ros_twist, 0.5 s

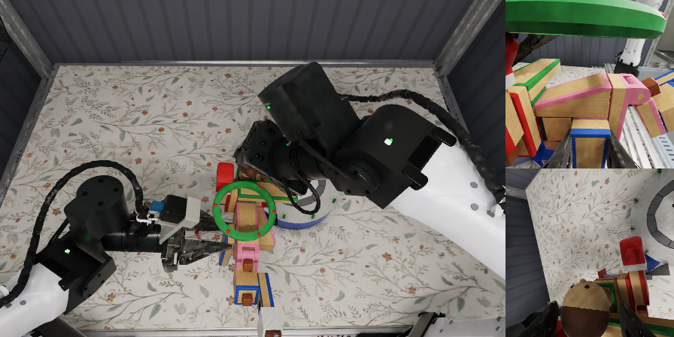R 267 -9 260, 41 47 -78, -22 -78 -59, 57. L 166 38 200, -1 -99 -13, -100 0 4, 31. Camera 3 4 709, 49 -2 -87, -1 -100 2

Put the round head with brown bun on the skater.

right_twist: {linear: {x: -0.031, y: -0.062, z: 0.058}, angular: {x: 0.02, y: -0.05, z: 0.02}}
right_gripper: {position: 0.058}
left_twist: {linear: {x: -0.003, y: -0.001, z: 0.000}, angular: {x: 0.00, y: 0.00, z: 0.00}}
left_gripper: {position: 0.000}
